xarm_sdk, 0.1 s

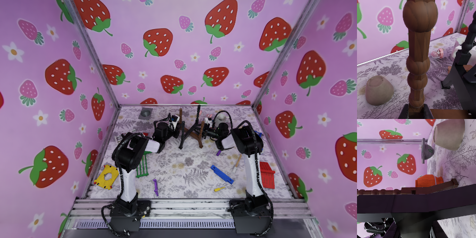R 455 -53 96, 38 92 0, 0 0 -100, 32. L 462 53 119, 76 -60 -23, -62 -78 0, 16. Camera -124 55 882, 64 0 -77, 0 -100 -1
right.set_servo_cartesian([454.6, -53.1, 96.2, -89.9, -0.2, -22.5])
right.set_gripper_position(287)
left.set_servo_cartesian([461.7, 53.1, 119.2, -179.4, -76.6, -39.1])
left.set_gripper_position(143)

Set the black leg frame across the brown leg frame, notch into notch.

right.set_servo_cartesian([454.6, -53.1, 93.2, -89.9, -0.3, -22.5])
right.set_gripper_position(0)
left.set_servo_cartesian([461.7, 53.0, 119.3, -179.3, -76.6, -39.2])
left.set_gripper_position(0)
